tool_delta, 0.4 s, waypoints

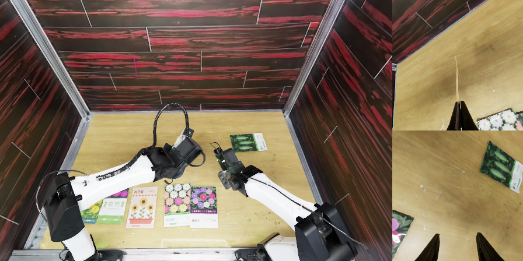R 136 774 411, 7 82 56, 86 -34 39, 47. L -90 674 453, -11 62 78, 86 45 -24, 4. Camera 883, -1 77 63, 100 1 0

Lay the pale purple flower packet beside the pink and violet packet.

R512460486479515516513 L483477512512487486496
